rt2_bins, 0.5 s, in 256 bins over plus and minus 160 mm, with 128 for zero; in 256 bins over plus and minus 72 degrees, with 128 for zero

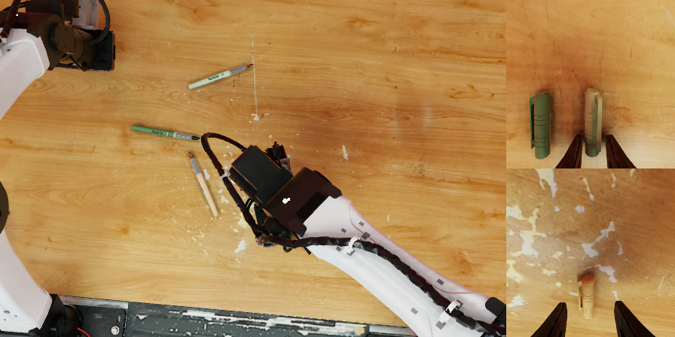R 203 -56 35, -2 -2 -100, 30 -95 1, 44. L 486 315 14, 34 2 -94, 2 -100 -1, 24. Camera 157 -4 754, 18 2 -98, 9 -100 0

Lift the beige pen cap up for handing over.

0 131 130 125 128 128 128 131 128 128 138 128 128 128 190
